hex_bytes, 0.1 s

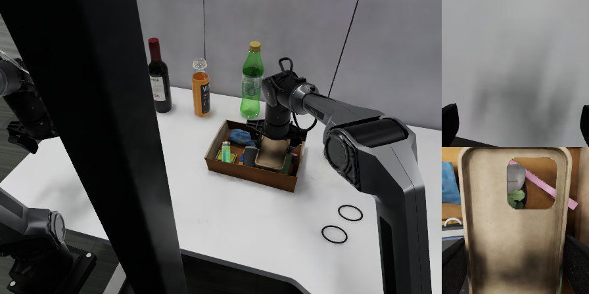R 138 579 592, 7 97 23, 95 0 -30, 72. L -378 522 524, -3 99 16, 100 4 -6, 99. Camera 653, 0 70 71, 100 0 0

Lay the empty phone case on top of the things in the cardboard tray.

8008008007F97FC811188800800800800800800001
